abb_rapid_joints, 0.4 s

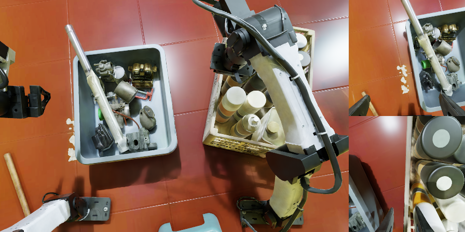R joints 26 123 139 -94 6 36, 397 -132 234, 23 1 -97, -16 -99 -5, 28. L joints 12 78 98 -84 7 12, 279 350 311, 47 -1 -88, -3 -100 0, 92. Camera 103 0 799, 26 1 -96, 2 -100 0
T_ROB_R: MoveAbsJ [26.1,123.2,138.8,-93.9,5.9,35.6], vmax, fine, tool0;
T_ROB_R: g_MoveTo 27.7;
T_ROB_L: MoveAbsJ [11.7,77.9,98.4,-83.7,6.7,12.2], vmax, fine, tool0;
T_ROB_L: g_MoveTo 91.8;

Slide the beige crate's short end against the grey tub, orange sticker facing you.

T_ROB_R: MoveAbsJ [26.5,122.5,134.1,-90.9,6.2,36.5], vmax, fine, tool0;
T_ROB_R: g_MoveTo 27.5;
